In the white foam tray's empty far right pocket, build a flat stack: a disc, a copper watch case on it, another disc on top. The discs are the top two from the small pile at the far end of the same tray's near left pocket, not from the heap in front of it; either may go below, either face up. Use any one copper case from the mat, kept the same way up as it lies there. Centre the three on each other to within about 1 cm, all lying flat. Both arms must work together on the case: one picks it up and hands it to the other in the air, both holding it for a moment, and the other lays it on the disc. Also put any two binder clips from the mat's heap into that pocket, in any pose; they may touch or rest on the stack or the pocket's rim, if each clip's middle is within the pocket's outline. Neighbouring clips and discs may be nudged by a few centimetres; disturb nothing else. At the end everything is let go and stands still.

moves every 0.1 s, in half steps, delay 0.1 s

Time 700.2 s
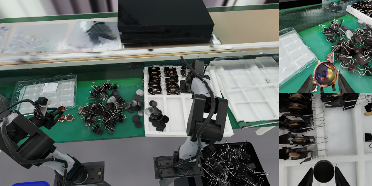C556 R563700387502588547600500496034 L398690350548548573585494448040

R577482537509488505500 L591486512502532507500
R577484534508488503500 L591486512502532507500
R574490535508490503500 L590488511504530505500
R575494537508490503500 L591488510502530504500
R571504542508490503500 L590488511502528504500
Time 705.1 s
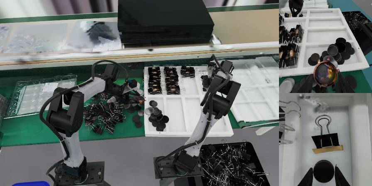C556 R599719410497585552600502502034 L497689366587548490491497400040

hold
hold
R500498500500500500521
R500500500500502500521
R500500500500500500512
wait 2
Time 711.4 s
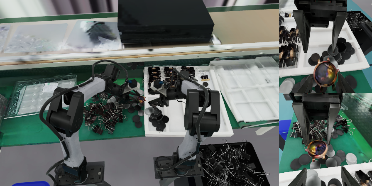C556 R509692368410543510510498599054 L497689366587548491491497400040

R487506477492496504500
R486506476490496503500
R486506476492496504500
R487506477492496504500
R486506476490496503500
R487506477492496504500
R487506477492496504500
R487506477492496504500
R487506477492496504500
R487506477492496504500
R487506477493496502500
R489508479493498502500
R491506485
R494502488
R495498491
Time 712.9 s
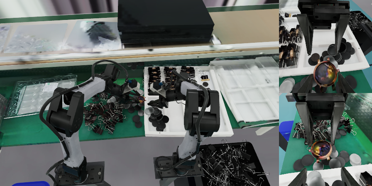C556 R508693366410542508509501600054 L497689366587548491491497400040

R495498491
R493498492
R493498492
R495498494
R496498492
R496498492
R485494493
R476492494
R472488494
R481490493494500501500
R483494492493502499500
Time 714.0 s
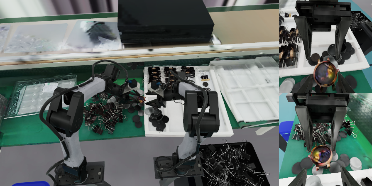C556 R505692367409541508508500600054 L497689366587548491491497400040

R482496494
R479498494
R485498493
R488500493494502498500
R488500493
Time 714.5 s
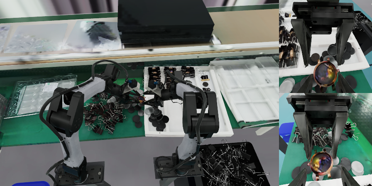C556 R502692367409541507508501600054 L497689366587548491491497400040

R491500493
R496502492
R499502494
R499502494
R499502494
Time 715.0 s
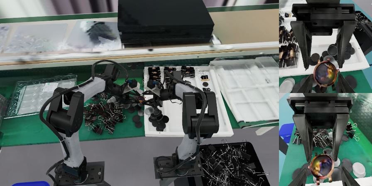C556 R501692367409541507508502600054 L497689366587548491491497400040

R499502494
R499502494
R499502494
R499502494
hold
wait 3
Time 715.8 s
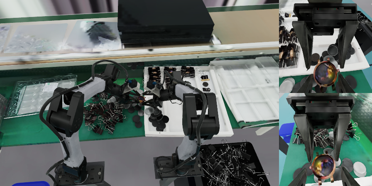C556 R501692366409542507509502600054 L497689366587548491491497400040

hold
hold
hold
R500498500500500500495
R500498500500500500495
R500498500500500500490
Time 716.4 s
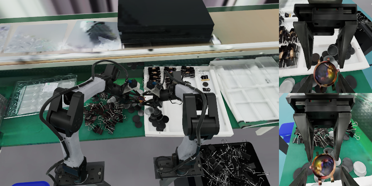C556 R501692366410542507509502600051 L497689366587548491491497400040

R500500500500500500490
R499500502500500500490
R500500500500500500490
R500500500500500500490
R500500500500500500495
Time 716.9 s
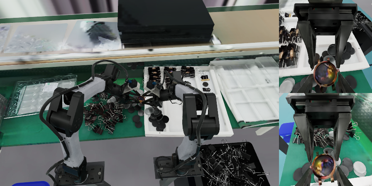C556 R501692366410542507509502600040 L497689366587548491491497400040

R500500500500500500495
R500500500500500500495
R500500500500500500505
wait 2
L500500500500500500518
L500500500500500500518
